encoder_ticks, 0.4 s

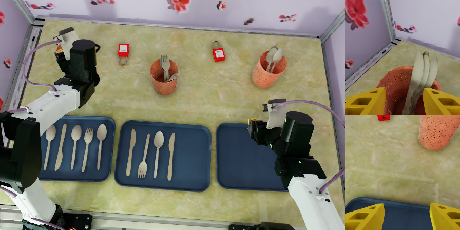R joints 1 69 35 -9 -8 -7, 337 -288 116, 72 12 -68, 16 -99 0, 46. L joints -11 112 70 13 -45 -15, 520 329 147, 73 58 -36, 58 -80 -12, 37. Camera 57 -23 879, 34 1 -94, 7 -100 1
2055,2837,2445,1950,1960,1966,46,1918,3323,2840,2192,1542,1878,37

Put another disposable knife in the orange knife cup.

2055,2837,2445,1950,1960,1966,47,1841,3212,2825,1925,1541,1766,32
